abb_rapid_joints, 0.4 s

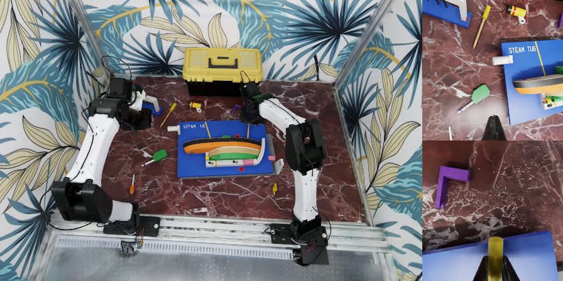R joints 23 122 97 -43 10 26, 464 -132 58, 37 -1 -93, -8 -100 -2, 13. L joints -2 76 78 -64 13 -7, 312 258 224, 42 -23 -88, -2 -97 24, 0. Camera -179 10 979, 50 2 -87, 5 -100 1
T_ROB_R: MoveAbsJ [23.3,122.3,96.9,-43.2,9.9,26.1], vmax, fine, tool0;
T_ROB_R: g_MoveTo 13.5;
T_ROB_L: MoveAbsJ [-1.9,76.4,77.9,-64.4,12.7,-7.1], vmax, fine, tool0;
T_ROB_L: g_MoveTo 0.0;

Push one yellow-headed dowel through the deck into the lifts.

T_ROB_R: MoveAbsJ [23.6,122.2,95.9,-43.4,10.2,26.6], vmax, fine, tool0;
T_ROB_R: g_MoveTo 0.0;
